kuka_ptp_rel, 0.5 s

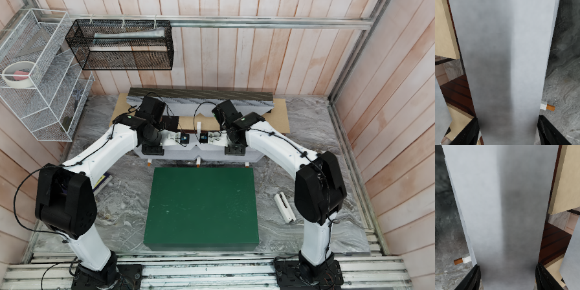R joints 35 111 93 -49 17 -57, 406 -91 139, 47 -3 -88, 88 -5 47, 59. L joints -20 101 82 -45 -7 74, 410 172 143, 45 -4 -89, -89 5 -46, 59. Camera -123 -11 898, 56 -2 -83, -2 -100 1

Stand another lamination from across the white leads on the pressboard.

R: PTP_REL {A1 3.85, A2 -10.62, A3 -17.12, A4 30.85, A5 13.71, A6 -10.37}
R: GRIP(48.5)
L: PTP_REL {A1 -2.28, A2 -11.76, A3 -17.08, A4 30.38, A5 -7.12, A6 4.98}
L: GRIP(48.8)
